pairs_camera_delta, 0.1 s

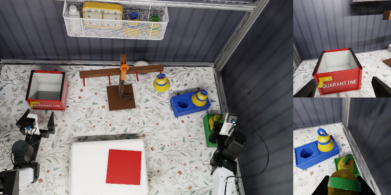R 319 119 1129, 12 -56 82, 97 23 1, 45. L -435 68 1075, 8 -90 44, 98 15 14, 92. Camera 1205, 12 -42 -90

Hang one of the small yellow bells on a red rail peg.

R: position x=-32 y=-12 z=-16 rotation rx=-0.2 ry=-0.6 rz=-0.2 grip=-45 | L: position x=+0 y=+0 z=+0
